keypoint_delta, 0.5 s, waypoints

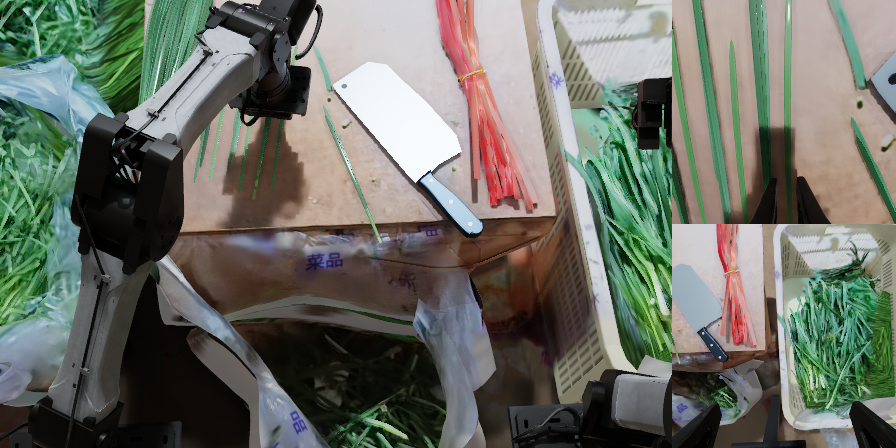R 359 722 430, 0 89 46, 100 -1 2, 95. L -82 988 602, 4 98 21, 99 -2 -13, 16. Camera 1419, 0 92 40, 100 0 0

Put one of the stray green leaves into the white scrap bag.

L503539503496503482496503481
